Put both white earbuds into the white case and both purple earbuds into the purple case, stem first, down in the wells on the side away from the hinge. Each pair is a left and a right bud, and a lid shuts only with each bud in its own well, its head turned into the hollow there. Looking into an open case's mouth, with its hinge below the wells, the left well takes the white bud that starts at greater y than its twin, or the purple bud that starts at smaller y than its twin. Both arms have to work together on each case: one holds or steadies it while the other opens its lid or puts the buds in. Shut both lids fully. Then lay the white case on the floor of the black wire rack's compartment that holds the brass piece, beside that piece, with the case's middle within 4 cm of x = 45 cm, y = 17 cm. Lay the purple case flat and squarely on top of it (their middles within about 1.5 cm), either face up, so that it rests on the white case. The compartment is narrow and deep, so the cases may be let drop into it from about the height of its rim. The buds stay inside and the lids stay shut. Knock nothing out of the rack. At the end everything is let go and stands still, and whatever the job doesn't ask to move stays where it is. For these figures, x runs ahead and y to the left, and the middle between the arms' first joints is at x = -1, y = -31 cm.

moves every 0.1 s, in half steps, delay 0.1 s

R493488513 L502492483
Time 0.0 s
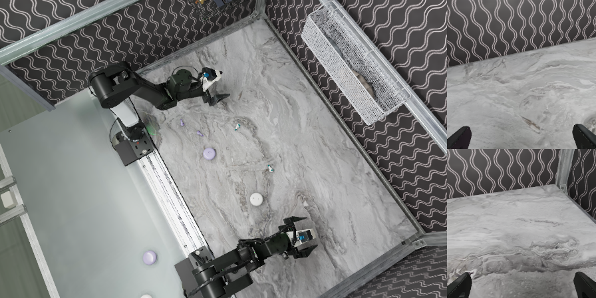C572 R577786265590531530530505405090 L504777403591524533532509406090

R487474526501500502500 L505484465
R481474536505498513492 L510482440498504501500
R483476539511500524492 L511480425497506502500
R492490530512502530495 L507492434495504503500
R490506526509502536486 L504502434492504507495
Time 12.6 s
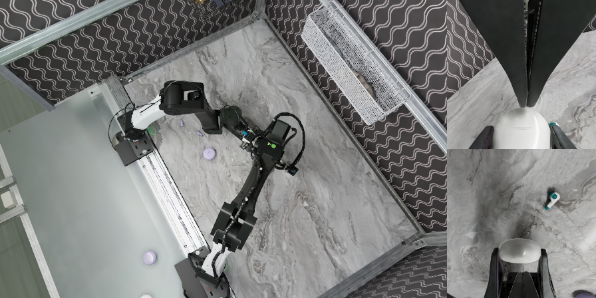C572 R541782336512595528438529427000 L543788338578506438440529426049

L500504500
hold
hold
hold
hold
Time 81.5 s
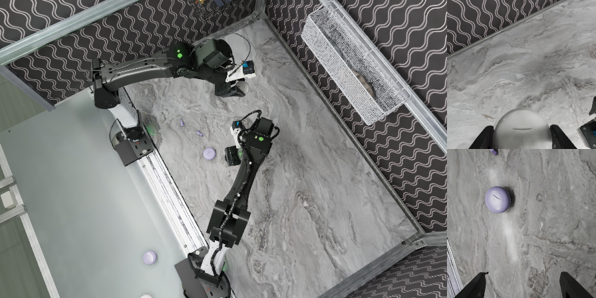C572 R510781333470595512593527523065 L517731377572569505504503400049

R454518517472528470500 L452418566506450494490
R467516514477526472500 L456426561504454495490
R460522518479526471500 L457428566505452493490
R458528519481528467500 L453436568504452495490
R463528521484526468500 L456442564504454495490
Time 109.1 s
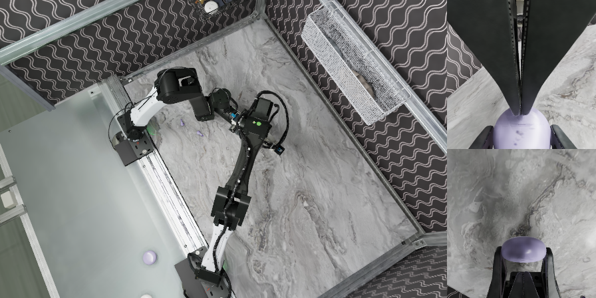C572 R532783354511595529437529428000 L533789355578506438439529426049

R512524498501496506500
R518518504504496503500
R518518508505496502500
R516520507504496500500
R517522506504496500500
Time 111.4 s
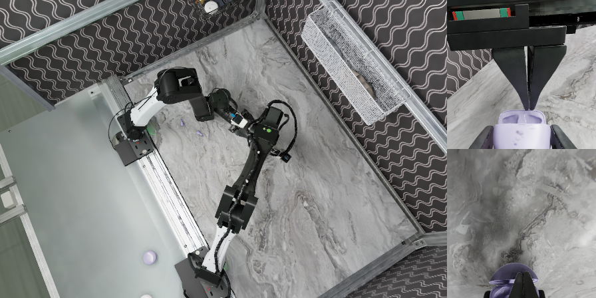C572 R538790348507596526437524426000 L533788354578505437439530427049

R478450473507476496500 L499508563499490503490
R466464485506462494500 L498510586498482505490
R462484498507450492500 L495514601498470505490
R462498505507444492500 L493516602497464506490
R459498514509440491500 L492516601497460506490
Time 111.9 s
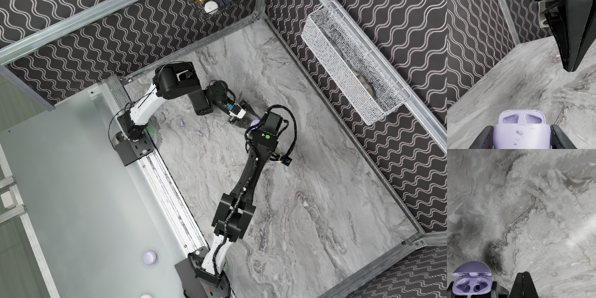C572 R533788341504597525452523416000 L533786367583503444446532422049

R462490522510438490500 L490520604493458508490
R464484522515438489500 L491522602493464508490
R466482521515438489500 L491522594493470508490
R467482519515438489500 L490526577492478511490
R466482521515438489500 L493528561492484511490
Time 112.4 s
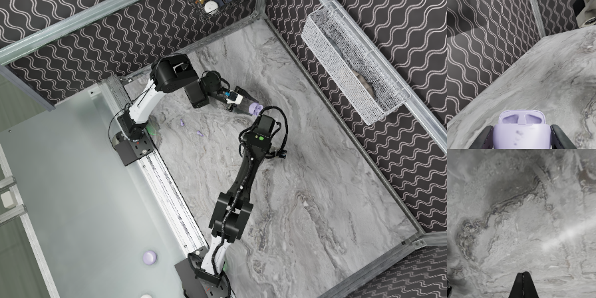C572 R527791341498597525484525404000 L531785383591501458460533415049

R466482521515436489506 L498528542492490511490
R464482522515436489506 L500528528492492511490
R467482523517436490507 L499530519491494512490
R467482523517438490506 L498532517492494514490
R467482523517438490507 L498532517492492514490
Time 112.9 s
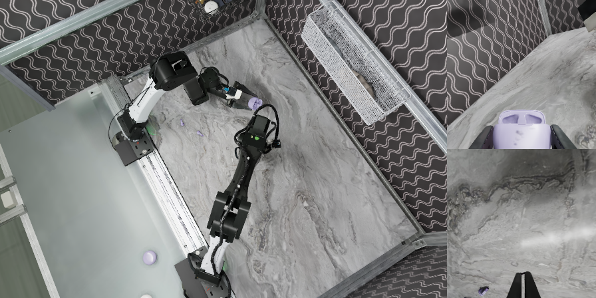C572 R522793342492596526519527406004 L531785386591501459462534414049

R465478524517438490505 L499532519492492514490
R464480525518438492505 L498530517492492511490
R465482524518438492500 L500524516494494510490
R465484524518438492505 L501514511497494506490
R465486524518436492500 L501504506
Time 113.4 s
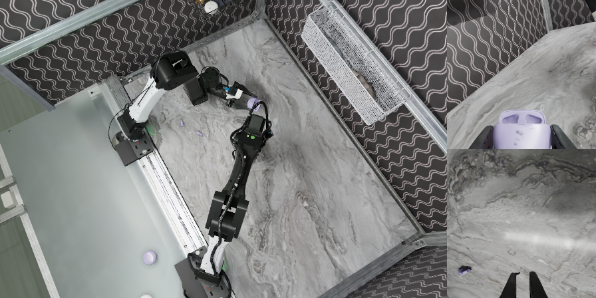C572 R517793344487596527551529419012 L531789388592505462462529412049

R464488525518436492506
R464488525519436494500 L500496500
R464490525519438494505 L499494498
R465492527519438494500 L499494498
R464492529519438494505 L499494498
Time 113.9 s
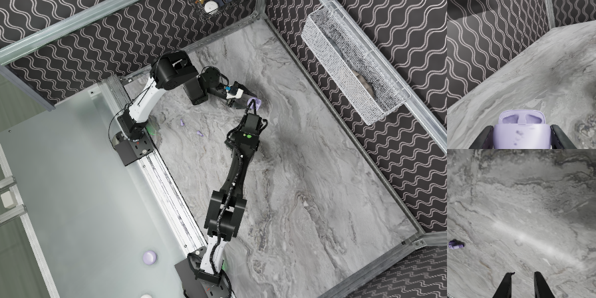C572 R512793345482595527577531444020 L531790389593505463463528411049

R462494530519438494500 L499494498
R463496532519438494505 L499496498
R463498532520438495500 L499496498
R463498532519438496505 L499496498
R462496530519438496500 L499496498
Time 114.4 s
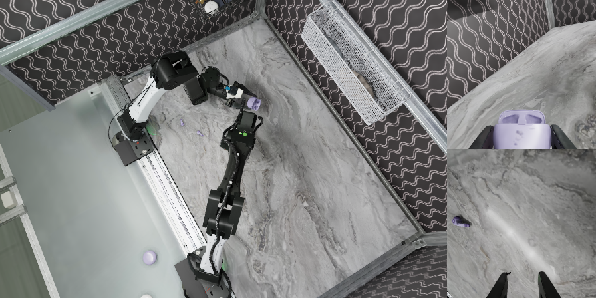C572 R507793348477593528592530476028 L531790389593505463463528411049

R462494530520438495506 L499496498
R460496527521438497500 L499496498
R457496526520438498500 L499496498
R458496528520438498500 L499496498
R458496528520438498500 L499496498
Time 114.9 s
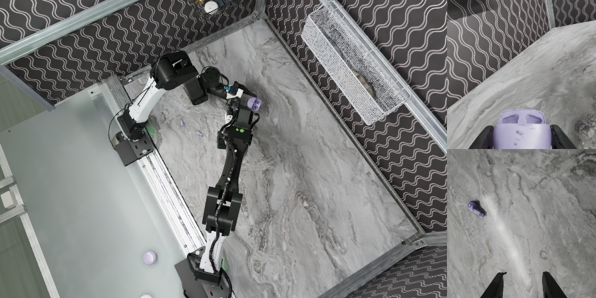C572 R503792352472592527596526511034 L531790389593505463463528411049

R456496524520438498500 L499496498
R454498524522440499500 L499496498
R454498524522440499500 L499496498
R452500525522440499500 L499496498
R452500529523440501500 L499496498
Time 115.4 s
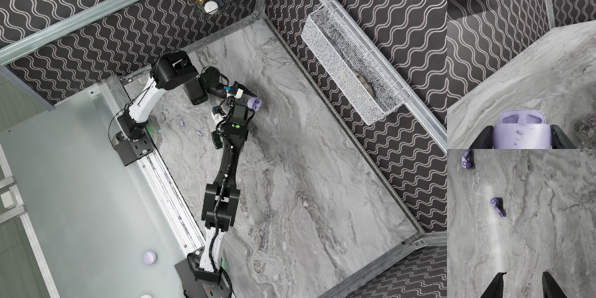C572 R497792355467591526587518545034 L531790389593506463463528411049

R451502527523440501500 L499496498
R450504526523440501500 L499496498
R447506525523440501500 L502496499
R445508524524440502500
R448514522521448504500
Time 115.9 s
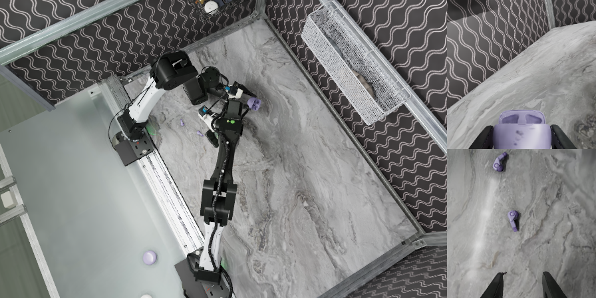C572 R490794360462589526568508573034 L531789388593505463463528411049

R453516519516458505500
R460516518515468506500
R464512518512474505500
R471512518510482506500
R476514518508488507500
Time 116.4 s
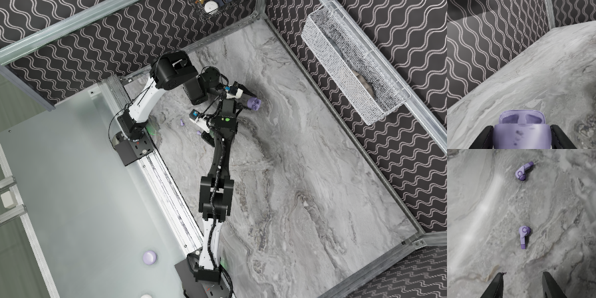C572 R485797361459588523553503584034 L531789388593505463463528411049

R479516516507492508500
R479518516505494509500
R479520512505494509500
R480518509503494510500
R478516506500494509500
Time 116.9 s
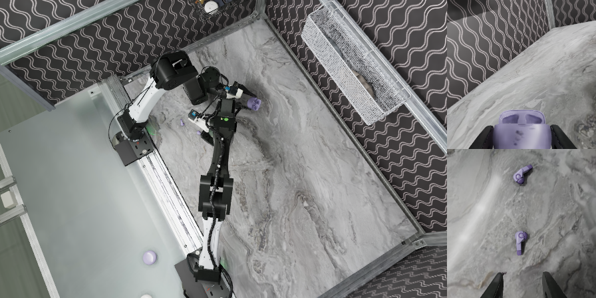C572 R485798363459588525552500585034 L531789388593505463463528411049

R480512505500494509500
R480512505500494509500
R480510505500494509500
R484508504502496508500
R490502506503498505500
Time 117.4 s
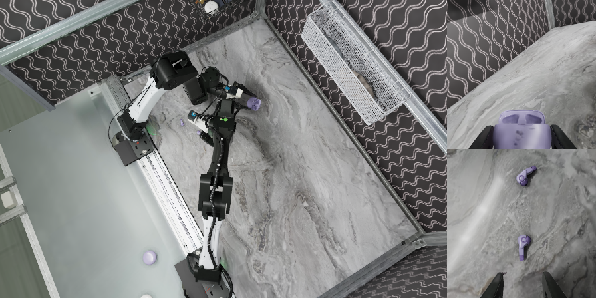C572 R483801363456587523551503586034 L531789388593505463463528411049

R494494506
R499496503
hold
hold
hold
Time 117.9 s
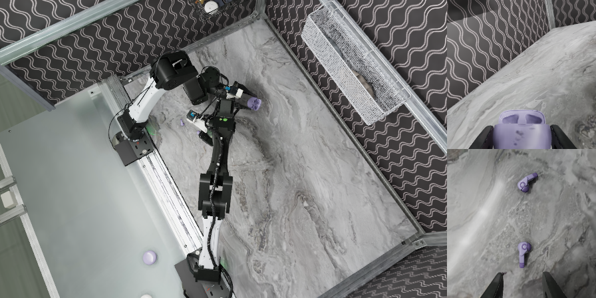C572 R482800364455586525550502586034 L531789389593505463463529412049

R495506503
R489514509
R482522513
R481530515
R487526514
R493520516
R496512518
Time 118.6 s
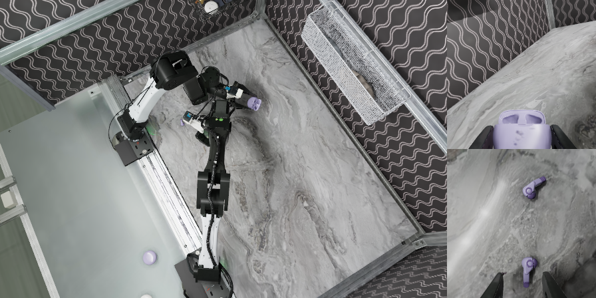C572 R478805365454586523549503587034 L531789389593505463463529412049

R496510518
R496510518
R497514515
R499516514
R500512512
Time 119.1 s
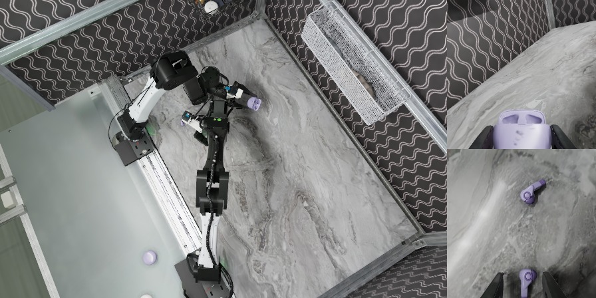C572 R477808366454586523549503587034 L531789389593505463463529412049

R501508511
R503504510
R504504507
R506504506
R506504506
R506504506
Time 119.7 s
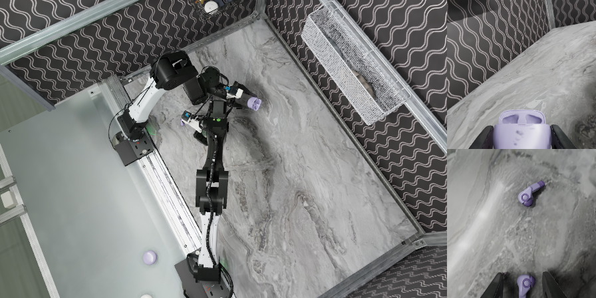C572 R476808367454585524549502587034 L531789389593505463463529412049

R505502504
R505500504
R504498503
hold
hold
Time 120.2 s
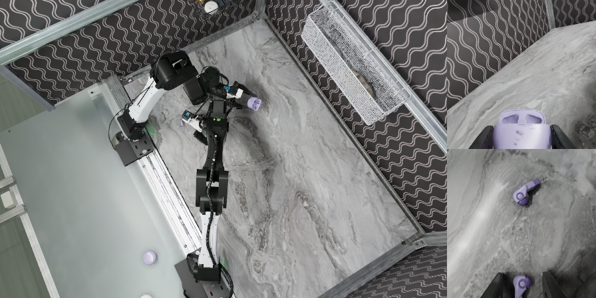C572 R477809368455586525551502586034 L531789389593505463463529412049

hold
hold
R499500498500500500495
R500500500500500500495
R500500500500500500491
R500500500500500500491
